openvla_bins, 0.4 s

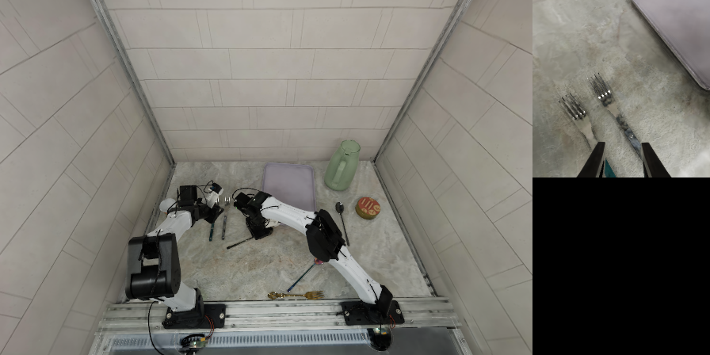R -41 250 938, -8 67 74, -46 -68 57, 7. L -204 131 930, 39 2 92, 83 42 -37, 31. Camera 891, 1 -65 -76

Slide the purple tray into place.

128 128 128 128 128 128 1 128 128 128 128 128 128 88
